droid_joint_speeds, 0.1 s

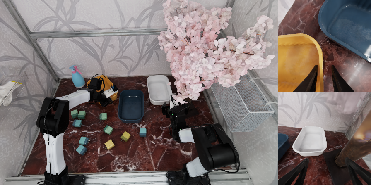R joints 11 87 21 50 16 -7, 387 -280 130, 95 -11 -28, -5 -98 19, 93. L joints -16 124 86 -22 15 39, 484 122 47, 39 -38 -84, -83 -54 -15, 33. Camera -122 -76 873, 63 0 -78, -3 -100 -2

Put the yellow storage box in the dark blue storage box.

[0.00, 0.00, 0.00, 0.00, 0.00, 0.00, 0.00, -0.01, -0.01, -0.01, 0.01, -0.01, -0.01, 0.82]
